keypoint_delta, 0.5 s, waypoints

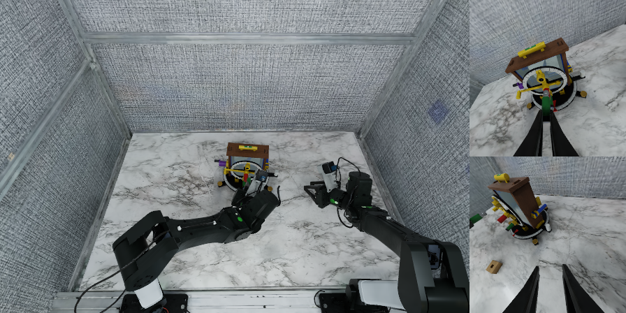R 273 758 476, -57 47 68, 82 22 53, 33. L 48 724 457, 1 38 93, 93 33 -14, 12. Camera 885, 0 78 63, 100 0 0

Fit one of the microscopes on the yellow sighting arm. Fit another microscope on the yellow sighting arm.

R507501500506487516514465525 L497502517478494503501502498
